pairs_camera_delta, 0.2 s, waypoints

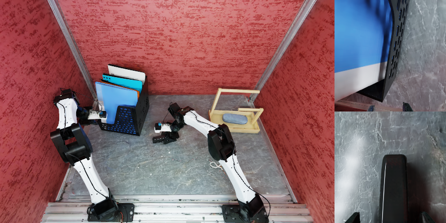R -17 160 982, -58 66 48, -22 -70 68, 61. L -407 54 931, 24 39 89, 0 92 -40, 28. Camera 895, 2 -63 -78

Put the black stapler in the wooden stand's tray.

R: position x=+0 y=+4 z=+9 rotation rx=+0.1 ry=+1.9 rz=-0.2 grip=-12 | L: grip=-1
